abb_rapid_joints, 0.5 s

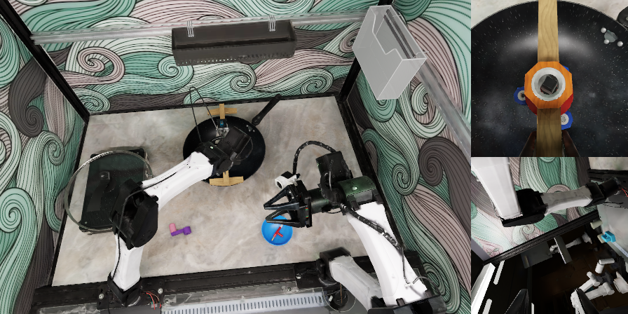R joints 9 55 57 -74 -85 44, 108 -117 329, -13 99 -8, -41 -13 -90, 39. L joints -47 120 99 -39 -28 -38, 409 -18 139, 65 -1 -76, -2 -100 0, 18. Camera -116 -31 968, 52 -2 -86, -9 -100 -3
T_ROB_R: MoveAbsJ [9.4,55.1,56.6,-73.7,-85.5,43.6], vmax, fine, tool0;
T_ROB_R: g_MoveTo 38.6;
T_ROB_L: MoveAbsJ [-47.4,119.6,99.4,-39.2,-27.7,-38.4], vmax, fine, tool0;
T_ROB_L: g_MoveTo 17.9;

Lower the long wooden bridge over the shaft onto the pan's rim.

T_ROB_R: g_MoveTo 38.2;
T_ROB_L: MoveAbsJ [-47.2,120.1,98.9,-38.1,-27.6,-38.4], vmax, fine, tool0;
T_ROB_L: g_MoveTo 0.0;
